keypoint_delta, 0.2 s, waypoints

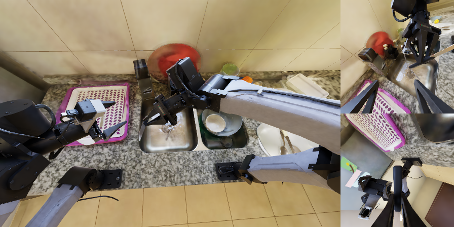R -68 347 131, -83 45 -33, 55 54 -64, 16. L -165 322 147, 72 35 60, 54 27 -80, 74. Camera 562, 3 91 42, 100 -3 0

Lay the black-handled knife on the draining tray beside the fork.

R512429525505456454486441475 L533477503519438511517387493
